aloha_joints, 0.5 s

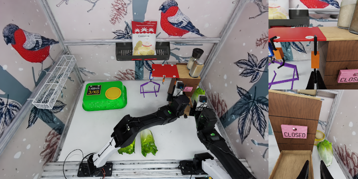R joints 7 43 25 9 20 -4, 314 -325 241, 96 -23 -15, -21 -97 13, 21. L joints -64 134 117 14 -57 -3, 398 -194 285, 99 -13 -3, -13 -99 -1, 3. Camera -130 67 884, 66 0 -75, -2 -100 -1
[-1.121, 2.337, 2.049, 0.236, -0.990, -0.045, 0.03, 0.120, 0.747, 0.438, 0.158, 0.356, -0.076, 0.23]

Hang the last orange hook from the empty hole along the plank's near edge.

[-1.105, 2.350, 2.076, 0.233, -1.014, -0.040, 0.00, 0.119, 0.747, 0.437, 0.158, 0.356, -0.076, 0.21]
